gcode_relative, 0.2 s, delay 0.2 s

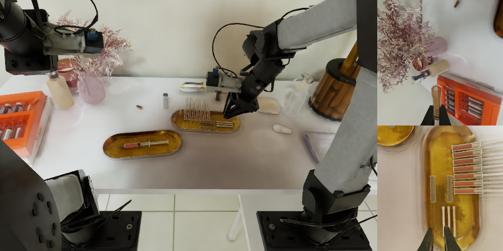R 304 -88 63, 3 44 -90, 100 -8 0, 14. L 232 301 256, 65 11 -75, -74 -13 -66, 7. Camera -182 46 486, 72 -4 -70, -2 -100 4

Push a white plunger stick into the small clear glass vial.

T1 G91 G1 X-0.4 Y-1.9 Z-7.0 A-0.1 B0.4 C-0.1 S6.6
T2 G91 G1 X0.0 Y0.0 Z0.0 A0.0 B0.0 C0.0 S0.0
